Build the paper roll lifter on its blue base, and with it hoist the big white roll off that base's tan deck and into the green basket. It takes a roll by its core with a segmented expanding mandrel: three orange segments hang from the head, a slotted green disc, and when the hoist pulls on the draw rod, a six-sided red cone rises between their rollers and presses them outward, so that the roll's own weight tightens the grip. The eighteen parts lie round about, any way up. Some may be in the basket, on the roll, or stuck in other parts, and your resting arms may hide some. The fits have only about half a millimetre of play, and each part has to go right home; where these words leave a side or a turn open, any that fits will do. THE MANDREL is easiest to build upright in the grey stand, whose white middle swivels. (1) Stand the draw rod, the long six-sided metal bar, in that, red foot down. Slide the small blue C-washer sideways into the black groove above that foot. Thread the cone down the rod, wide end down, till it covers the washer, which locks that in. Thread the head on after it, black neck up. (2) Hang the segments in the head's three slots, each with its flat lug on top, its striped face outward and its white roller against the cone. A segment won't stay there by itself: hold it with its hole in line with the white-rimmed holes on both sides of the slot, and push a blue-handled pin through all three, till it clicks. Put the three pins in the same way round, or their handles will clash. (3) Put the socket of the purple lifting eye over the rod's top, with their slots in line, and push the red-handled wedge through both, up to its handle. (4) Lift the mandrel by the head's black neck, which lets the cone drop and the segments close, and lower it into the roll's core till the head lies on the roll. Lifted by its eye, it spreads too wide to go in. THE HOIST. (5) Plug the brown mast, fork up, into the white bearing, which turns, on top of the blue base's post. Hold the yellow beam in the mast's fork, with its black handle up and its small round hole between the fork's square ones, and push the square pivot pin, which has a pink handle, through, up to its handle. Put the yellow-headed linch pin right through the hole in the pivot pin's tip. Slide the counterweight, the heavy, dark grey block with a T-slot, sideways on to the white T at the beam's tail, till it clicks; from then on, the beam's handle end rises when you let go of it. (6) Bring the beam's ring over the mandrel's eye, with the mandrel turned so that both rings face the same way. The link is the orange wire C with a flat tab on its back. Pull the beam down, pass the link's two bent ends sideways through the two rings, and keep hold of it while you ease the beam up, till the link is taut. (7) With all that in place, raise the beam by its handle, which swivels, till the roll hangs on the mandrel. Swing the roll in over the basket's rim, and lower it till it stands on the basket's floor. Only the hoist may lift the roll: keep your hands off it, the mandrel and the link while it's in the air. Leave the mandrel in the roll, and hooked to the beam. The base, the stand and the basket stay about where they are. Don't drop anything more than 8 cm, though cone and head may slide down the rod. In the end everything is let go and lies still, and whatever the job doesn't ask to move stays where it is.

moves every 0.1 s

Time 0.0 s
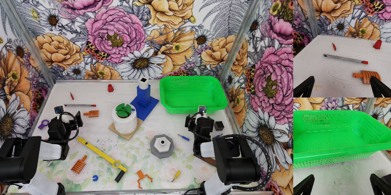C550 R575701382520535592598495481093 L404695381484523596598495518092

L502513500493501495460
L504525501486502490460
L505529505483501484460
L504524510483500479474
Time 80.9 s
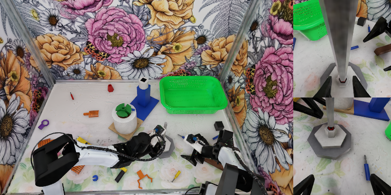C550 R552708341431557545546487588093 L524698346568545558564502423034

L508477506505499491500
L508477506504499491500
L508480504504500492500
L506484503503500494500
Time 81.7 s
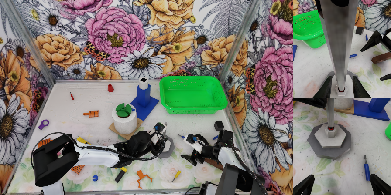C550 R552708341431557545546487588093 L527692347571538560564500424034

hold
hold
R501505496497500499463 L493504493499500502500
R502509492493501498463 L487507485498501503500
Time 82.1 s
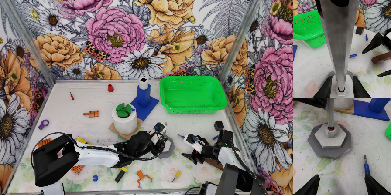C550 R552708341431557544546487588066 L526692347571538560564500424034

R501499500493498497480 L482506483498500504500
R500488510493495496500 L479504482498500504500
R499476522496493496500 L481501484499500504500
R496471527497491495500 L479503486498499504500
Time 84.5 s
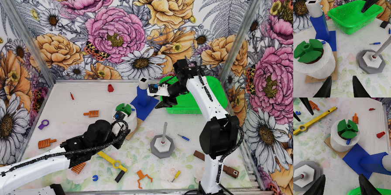C550 R512664376431572502481479596056 L481675347551550570580502440034

R471500497501490495500 L461514493493493506500
R472504493500491495500 L463516490492494506500
R472506491500490494500 L461519489491494508500
R464505492502488494500 L452518489491492508500
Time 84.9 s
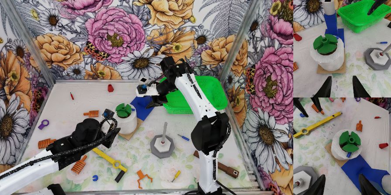C550 R501663375432574496470477592056 L470672347545551573584502446034

R472506493502490495500 L463517489493494507500
R473510488501491494500 L464515489493494506500
R473511487501491494500 L462514490492493506500
R467511487503489495500 L455509491493490505500
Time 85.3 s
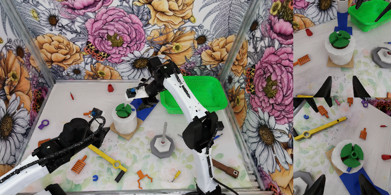C550 R490663371435575490459476588056 L459670346539553576589502454034

R474511490502491495500 L467509490494493504500
R474515486501491495500 L468510489493494504500
R475517486502491495500 L465512489492492505500
R470519483503489495500 L456511489492489505500
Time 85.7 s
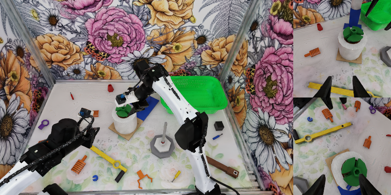C550 R480666365438577485449476583056 L448669345530555578593502463034

R477515488503492495500 L469508489493493504500
R475518487503491496500 L469507488493493503500
R475520487503492496500 L468506488493492503500
R471523484504490496500 L460506487493489503500
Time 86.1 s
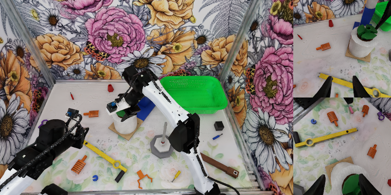C550 R472670359442579479441477577056 L437668343521556580597501474034

R477520490504493497500 L472508488493492503500
R478523487503492496500 L474507488493493502500
R482527486501493494500 L473506488493492502500
R481535481500491492500 L467505488492489502500
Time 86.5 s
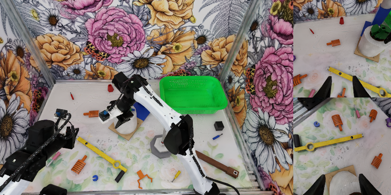C550 R465676353447581475434478571056 L427667341511558581599501486034

R484534484500493493500 L474505488493491501500
R484532480500492493500 L476505487493492501500
R484530478501491494500 L475505486493491500500
R482532475501490493500 L471504485493489500500
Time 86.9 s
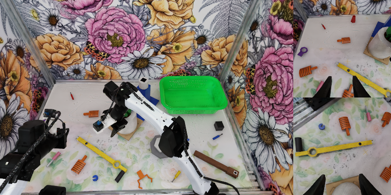C550 R459683345453583469426483566056 L418665339500560580600500499034

R485531480501492494500 L478504487494492500500
R486533478501492493500 L479503487494491500500
R487532476501491494500 L476502487494490500500
R485533473501490494500 L471500487494487500500
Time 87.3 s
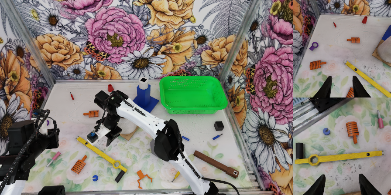C550 R454690337460585465420487559056 L409663336489561579599500513034

R488530478500492494500 L478502489494490500500
R489531476500492494500 L483504490494492499500
R490530474500491495500 L483506491493491499500
R489530470500490495500 L478504490494489499500
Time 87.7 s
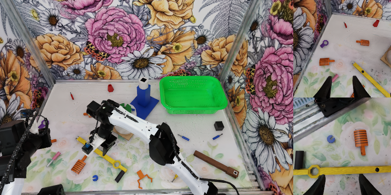C550 R451695329466585461416490553056 L402661334481561577597500524034

R491527475500492495500 L484504491494492499500
R492528476500493495500 L486504492495493499500
R494525480501494496500 L491505493496495499500
R495522482501495497500 L491505493496495499500
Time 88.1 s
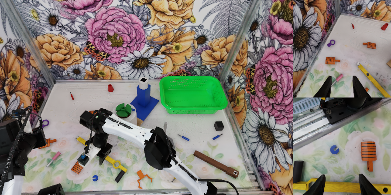C550 R447701319471586457411493545056 L396659333473561574594500534034

R495521484501496497500 L493505493496496499500
R499520488501497496500 L496505494496498499500
R502519492500498495500 L498507496496499499500
R506520495500499494500 L500508496495500498500
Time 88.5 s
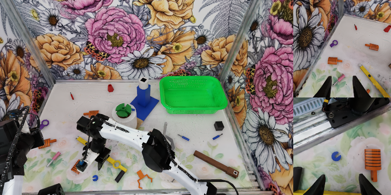C550 R446704315473586456410494542056 L395658332470560574593500537034

R507520496500499494500 L501509497495500498500
R508520495499499493500 L501509497495501498500
R507518494500499494500 L502509497495501499500
R507517494500499494500 L502507497496501499500
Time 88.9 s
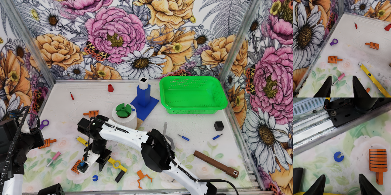C550 R447706314476586455409497542056 L395659332471562572593500537034

R507516494500499494500 L501505497
R504511497500499496500 L501503498
R503510498500499496500
R504510498500499496500
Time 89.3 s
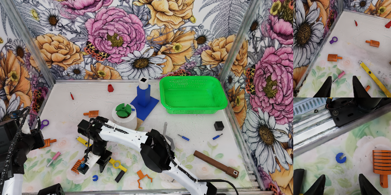C550 R448708313477586454409498542056 L395660331472564571593501536034

R504510498501499496500
R503508499501499497500
R502505499
R502503499
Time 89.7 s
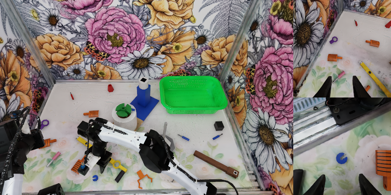C550 R448709313479587455409500541056 L395660331472564571593501536034

R501502500
hold
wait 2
R494501499501496503500
R486502499503493507500
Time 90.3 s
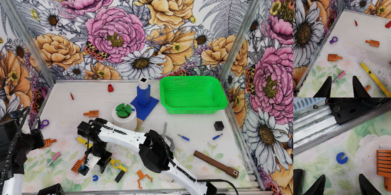C550 R448710313480587455408499540056 L395660331472564571593501536034

R486510496503492506500
R489514493502493504500
R492516493501495503500
R493511496501497502500
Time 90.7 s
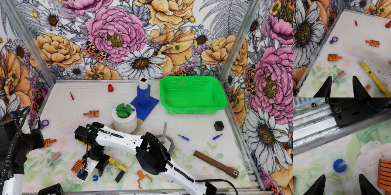C550 R445714310481587454406497534056 L395660331472564571593501536034

R497510497500499501500
R499510497
R500510496499500499500
R500508496
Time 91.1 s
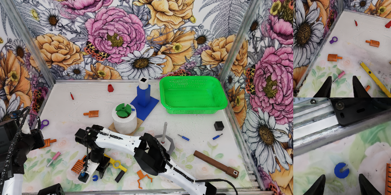C550 R446718309483587454406499533056 L395660331472564571593501536034

R498504496500501500500
R500505496499501499500
R502506495
R501505497
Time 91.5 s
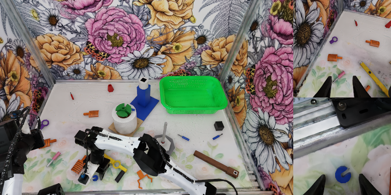C550 R446719308484587453405500532056 L395660331472564571593501536034

R501503498
R498499500
R498499500
R498499500
R498499500
R498499500
hold
